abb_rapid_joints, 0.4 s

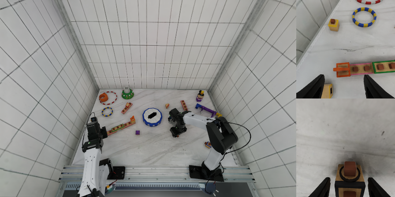R joints 35 102 61 -49 0 0, 256 -159 22, -2 0 -100, 49 -87 -1, 55. L joints 17 42 26 -30 -6 -1, 228 394 126, 63 31 -71, 38 -92 -6, 56. Camera -129 61 893, 65 0 -76, 0 -100 0
T_ROB_R: MoveAbsJ [35.2,102.2,60.6,-49.4,-0.3,0.2], vmax, fine, tool0;
T_ROB_R: g_MoveTo 55.1;
T_ROB_L: MoveAbsJ [17.3,41.7,26.3,-29.9,-6.3,-1.3], vmax, fine, tool0;
T_ROB_L: g_MoveTo 56.3;

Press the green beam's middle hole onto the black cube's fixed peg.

T_ROB_R: MoveAbsJ [35.3,98.4,67.0,-58.9,-0.5,0.5], vmax, fine, tool0;
T_ROB_R: g_MoveTo 55.6;
T_ROB_L: MoveAbsJ [19.9,52.6,38.3,-42.7,2.8,19.7], vmax, fine, tool0;
T_ROB_L: g_MoveTo 55.1;
